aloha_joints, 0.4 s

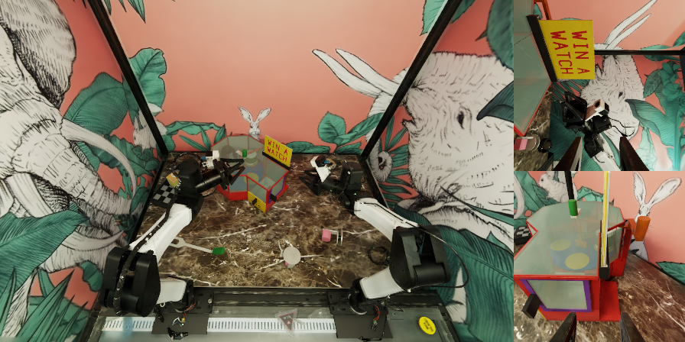R joints 7 88 53 14 -43 -15, 413 -138 220, 61 75 -25, 78 -63 1, 37. L joints -10 76 51 25 46 -90, 368 113 325, 55 -84 0, 0 0 100, 32. Camera -122 58 874, 65 0 -76, 1 -100 1
[-0.183, 1.334, 0.896, 0.441, 0.794, -1.576, 0.35, 0.116, 1.531, 0.920, 0.244, -0.743, -0.262, 0.40]

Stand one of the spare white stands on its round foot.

[-0.183, 1.334, 0.896, 0.441, 0.794, -1.576, 0.36, 0.116, 1.476, 1.096, -0.458, -0.626, -0.651, 0.53]
